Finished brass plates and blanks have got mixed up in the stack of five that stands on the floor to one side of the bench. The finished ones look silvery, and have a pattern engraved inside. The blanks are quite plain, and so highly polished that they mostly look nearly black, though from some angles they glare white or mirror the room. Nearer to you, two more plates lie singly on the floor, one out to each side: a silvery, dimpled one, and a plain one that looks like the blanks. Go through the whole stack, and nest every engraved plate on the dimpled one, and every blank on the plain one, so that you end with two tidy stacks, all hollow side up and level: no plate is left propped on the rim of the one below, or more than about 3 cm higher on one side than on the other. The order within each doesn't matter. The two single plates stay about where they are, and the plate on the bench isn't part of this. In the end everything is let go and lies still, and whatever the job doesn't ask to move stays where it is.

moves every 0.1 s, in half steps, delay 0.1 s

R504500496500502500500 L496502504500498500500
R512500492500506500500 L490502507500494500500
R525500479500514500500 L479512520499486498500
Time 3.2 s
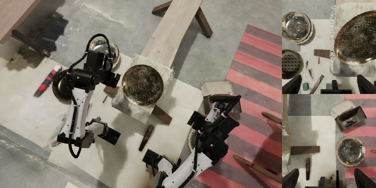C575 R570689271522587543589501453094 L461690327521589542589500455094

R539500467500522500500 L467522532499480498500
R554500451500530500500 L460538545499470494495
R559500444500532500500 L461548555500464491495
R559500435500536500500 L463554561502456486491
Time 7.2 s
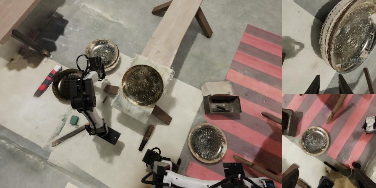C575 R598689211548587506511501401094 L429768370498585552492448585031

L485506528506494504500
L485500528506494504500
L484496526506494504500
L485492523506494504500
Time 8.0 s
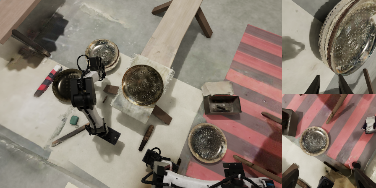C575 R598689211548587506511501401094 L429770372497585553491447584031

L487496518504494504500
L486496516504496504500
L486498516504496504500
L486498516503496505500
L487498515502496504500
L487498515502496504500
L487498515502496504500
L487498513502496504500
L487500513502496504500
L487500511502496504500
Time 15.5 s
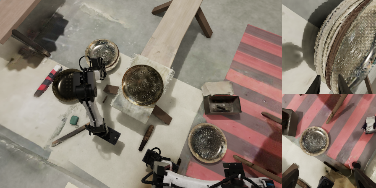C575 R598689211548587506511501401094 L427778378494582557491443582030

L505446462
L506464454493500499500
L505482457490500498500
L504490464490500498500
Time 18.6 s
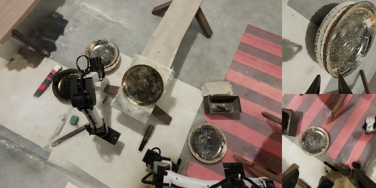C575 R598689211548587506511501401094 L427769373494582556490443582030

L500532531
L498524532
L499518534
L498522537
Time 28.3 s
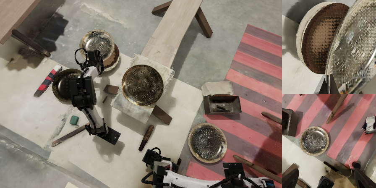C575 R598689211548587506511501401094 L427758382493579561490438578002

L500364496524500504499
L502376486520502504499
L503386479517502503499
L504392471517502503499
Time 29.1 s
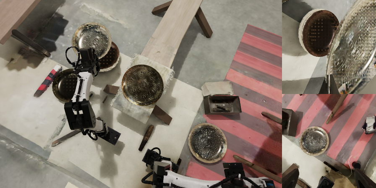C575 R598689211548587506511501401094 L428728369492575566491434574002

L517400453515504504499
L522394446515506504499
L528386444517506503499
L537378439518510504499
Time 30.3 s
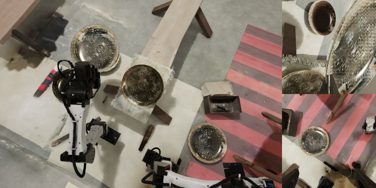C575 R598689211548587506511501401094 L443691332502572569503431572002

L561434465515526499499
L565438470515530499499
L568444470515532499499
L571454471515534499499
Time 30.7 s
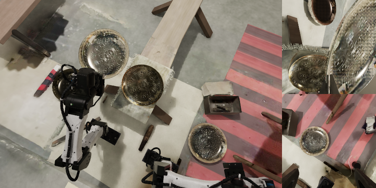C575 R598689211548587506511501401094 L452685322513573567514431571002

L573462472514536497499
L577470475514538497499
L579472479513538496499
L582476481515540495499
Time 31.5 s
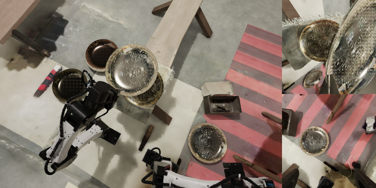C575 R598689211548587506511501401094 L473684305540573555544432558002

L594510482510536493499
L597504485511536490499
L602500485512536487499
L608498484513534487499
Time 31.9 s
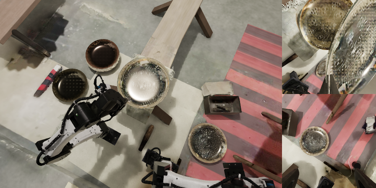C575 R598689211548587506511501401094 L481689295549576542559435548002

L616500482513536485499
L621504482511534486499
L623510481509530487499
L623514479509530487499
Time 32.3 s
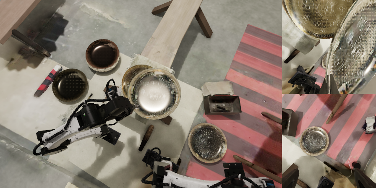C575 R598689211548587506511501401094 L492692286556577530569436534002

L624516476508528485499
L625520478508526485499
L626522475508524485499
L626526475508522485499
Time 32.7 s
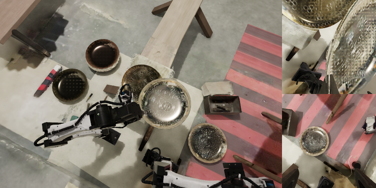C575 R598689211548587506511501401094 L502698280558579520576439523002

L626530475507520483499
L625534478507518483499
L623536479507516483499
L623538477507516483499
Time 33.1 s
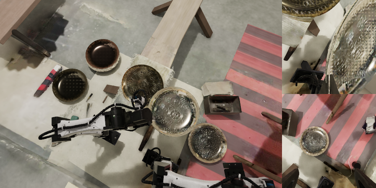C575 R598689211548587506511501401094 L513706275557581513579441515002

L622540475507516483499
L621542473507514483499
L619544474505514484499
L616546473505514484499
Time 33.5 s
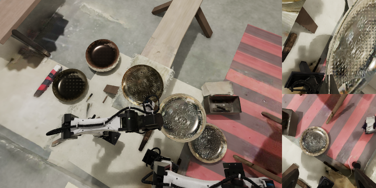C575 R598689211548587506511501401094 L523714271556582510581443510002

L614550474505512484499
L612552473505512484499
L610554470505514484499
L610556470505512484499
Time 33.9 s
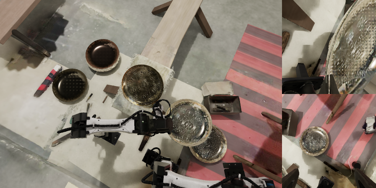C575 R598689211548587506511501401094 L535724266555584507583445506002

L610552470505512484499
L611550467505512484499
L612546469504512482499
L616536469505512479499
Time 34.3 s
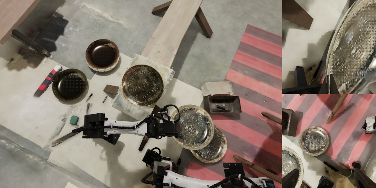C575 R598689211548587506511501401094 L543737262550586504586450502002

L620530467504510476499
L623530465504510476499
L621534464504510476499
L614542465504510478499
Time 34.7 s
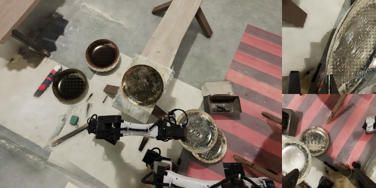C575 R598689211548587506511501401094 L553746259549587503587451499002

L607548464504510480499
L604552466504510480499
L603554464504510480499
L603554464504510480499
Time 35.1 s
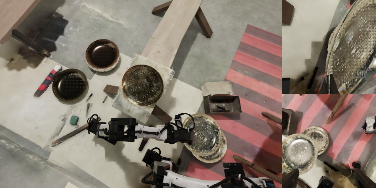C575 R598689211548587506511501401094 L562755255549587502587451497002

L600552463504510480499
L583532470503508479499
L576530473503508479499
L571526476504506480499
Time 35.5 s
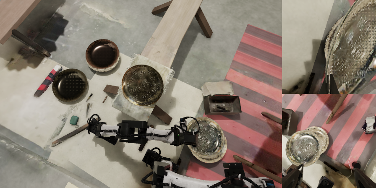C575 R598689211548587506511501401094 L571766251549587501587452494002

L573530477504506480499
L566528476504506480499
L556526479502506481499
L550522479503506483499
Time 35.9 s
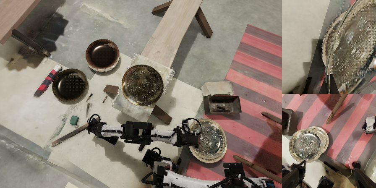C575 R598689211548587506511501401094 L575771250549587500587451494002

L549520482503506483499
L549516482502506481499
L549516482504506480499
L549516482504506480499
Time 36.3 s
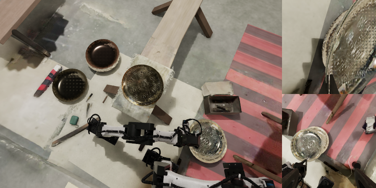C575 R598689211548587506511501401094 L576774250549587500587451493002

L548516480502506481499
L547512481502506481499
L543506483502506481499
L541502484502506481499
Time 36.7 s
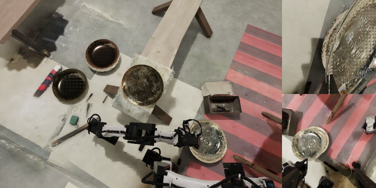C575 R598689211548587506511501401094 L577776249549587500587451493002

L541500484502506481499
L541502484503506483499
L541502484503504483499
L538500486503504483499
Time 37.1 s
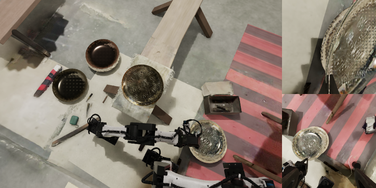C575 R598689211548587506511501401094 L578777249550587500586450493002

L532498488503504483499
L531496491503502483499
L532496493502502486499
L530498492502502486499
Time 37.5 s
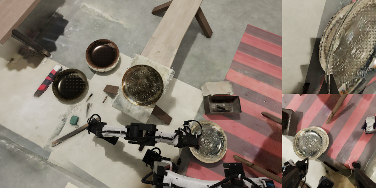C575 R598689211548587506511501401094 L579777248551586499586449492002

L528498493502502486499
L528500493502502486499
L529510495503500487499
L528520497503498487499
L534536492504496487499
L543546487506496486499
L553550480505496484499
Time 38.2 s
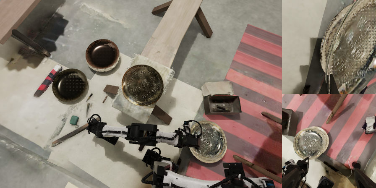C575 R598689211548587506511501401094 L579780248550586500586450492002

L558544473505496479499
L557540476504496478499
L555538479503496479499
L547540487503496479499
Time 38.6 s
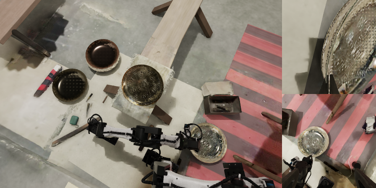C575 R598689211548587506511501401094 L582790245550586502586450490002

L540544496501494479499
L527540500501494484499
L512540501502496490499
L493548504503498501499
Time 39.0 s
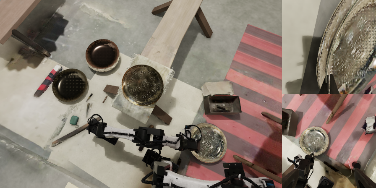C575 R598689211548587506511501401094 L586794244554584502584446490002

L478556504504498509499
L475556504504498509499
L467562505504498513499
L459568507506498517499
L454572507505498520499
L448574508506498521499
L445576507507498523499
L441578507506498526499
L435582508507498528499
L431584510506498530499
L428586509507500532499
L428586509506500530499
L428586509506498530499
L428586509506500530499
L428586509506500530499
L428586509506498530499
L428586509506498530499
L428586509506500530499
L428586509506500530499
L428586509506500530499
L428586509506500530499
L428586509506498530499
L431584510506498530499
L431582510506498530499
L431582510506500530499
L431582510506500530499
L431582510506500530499
L431582510506500530499
L431582510506500530499
L433580509506500530499
L435578508507500528499
L457550504504498518499
L479522499502498508499
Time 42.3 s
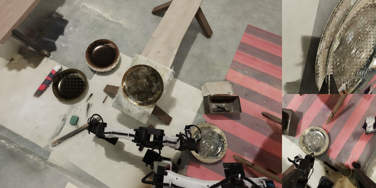C575 R598689211548587506511501401094 L586794244555584502583445491002

L499496494499500498514
L518472491496500491513
L515472490496500493516
L506474490497500495506
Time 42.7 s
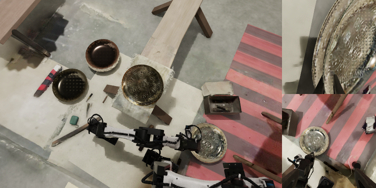C575 R598689211548587506511501401094 L587794244557582503582444491015

L497466490496500497510
L488460490497500499507
L475444490497500499508
L460430491496500502505
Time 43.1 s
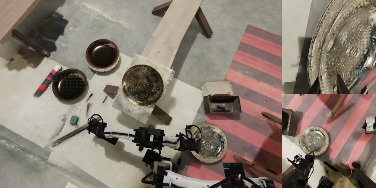C575 R598689211548587506511501401094 L588792244559581503581442491027

L445410498
L440398505
L438370520496496497500
L437348531495494494500
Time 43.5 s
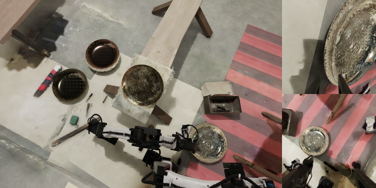C575 R598689211548587506511501401094 L579787244555583503583445491030

L430338544496490493500
L424342554495488494500
L416354564496486496500
L406366567496486500500
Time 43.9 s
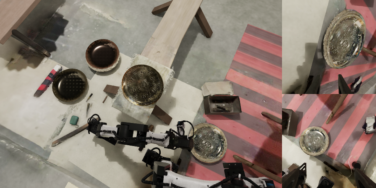C575 R598689211548587506511501401094 L568766249558581504581442493030

L401374565496486502500
L397378563496486502500
L395388559495486503500
L393398558496484504500
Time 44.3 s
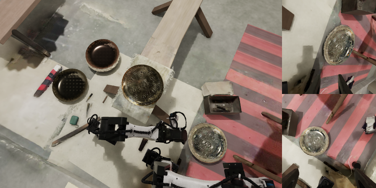C575 R598689211548587506511501401094 L556747260559580508580441499030

L394412553494484505500
L394422548495486507500
L399432544495486507500
L402438540495486507500
